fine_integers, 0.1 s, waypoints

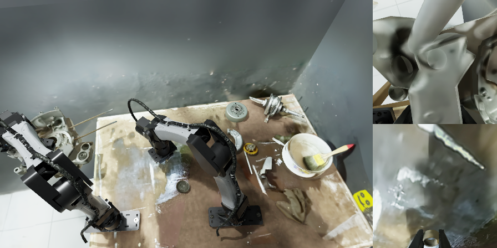R 234 35 34, -4 -4 -100, 57 -82 1, 17. L 183 450 158, 0 14 -99, 99 -10 -1, 47. Camera -177 -31 922, 55 -3 -83, -4 -100 1
23351,3543,3366,29695,9226,-797,1748,18279,44967,15842,-22552,-20328,-1417,4738

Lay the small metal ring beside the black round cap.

17460,4613,4696,29957,9319,-164,0,18287,45044,15898,-22603,-20255,-1434,192
